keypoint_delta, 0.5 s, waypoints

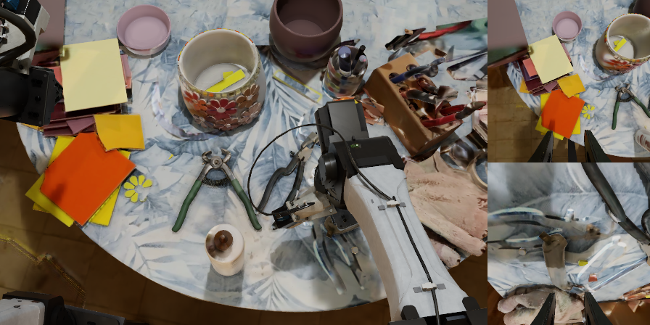R 165 780 204, 15 99 7, -36 -1 93, 30. L -265 577 304, 12 87 48, 97 -1 -22, 32. Camera 870, 0 94 33, 100 0 0

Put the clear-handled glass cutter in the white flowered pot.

R521535480496500483497504493 L500500500500500500500500500
